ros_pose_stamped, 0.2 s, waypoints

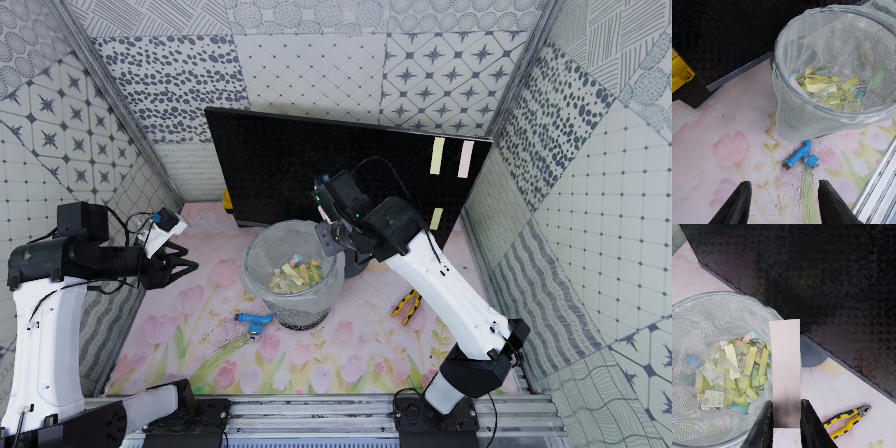R 300 -66 374, 62 25 -75, 44 -89 7, 18. L 248 255 344, 48 -55 -69, -75 -67 1, 45. Camera -103 -76 888, 63 1 -77, 0 -100 -2
right_pose: {position: {x: 0.2999, y: -0.0665, z: 0.3741}, orientation: {x: -0.907, y: -0.224, z: -0.353, w: 0.050}}
right_gripper: {position: 0.0176}
left_pose: {position: {x: 0.2475, y: 0.2552, z: 0.3442}, orientation: {x: 0.839, y: -0.374, z: 0.358, w: 0.165}}
left_gripper: {position: 0.0450}

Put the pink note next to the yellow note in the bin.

right_pose: {position: {x: 0.2903, y: -0.0300, z: 0.3570}, orientation: {x: -0.908, y: -0.273, z: -0.311, w: 0.070}}
right_gripper: {position: 0.0137}
left_pose: {position: {x: 0.2475, y: 0.2551, z: 0.3445}, orientation: {x: 0.840, y: -0.373, z: 0.358, w: 0.166}}
